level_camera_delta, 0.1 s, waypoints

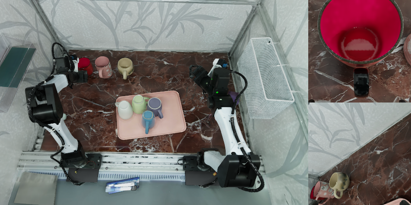R 212 708 531, -28 39 88, 70 71 -9, 77. L -422 909 647, 0 77 63, 100 0 -1, 82. Camera 989, 2 89 46, 100 -2 0

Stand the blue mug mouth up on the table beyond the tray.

R500500500499500500499 L538462460498500498514
